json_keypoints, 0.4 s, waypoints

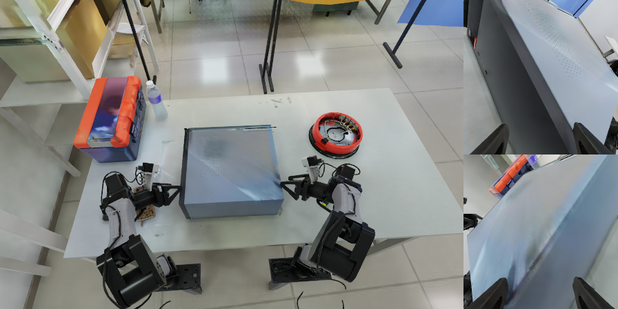R 273 -210 161, 53 77 -35, 54 -62 -56, 68. L 275 206 165, 52 -74 -43, -46 -67 59, 67. Camera -106 10 956, 54 -2 -84, -6 -100 -1
{"right": {"points": [209.6, -303.2, 202.4, 249.8, -183.1, 185.6, 297.2, -237.8, 136.2]}, "left": {"points": [212.2, 295.0, 216.2, 254.6, 177.4, 190.4, 294.7, 235.4, 139.2]}}

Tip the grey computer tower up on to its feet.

{"right": {"points": [186.5, -330.3, 193.7, 218.2, -208.1, 175.1, 266.4, -259.0, 124.4]}, "left": {"points": [185.9, 315.6, 206.2, 218.5, 195.0, 181.0, 262.7, 248.3, 129.9]}}
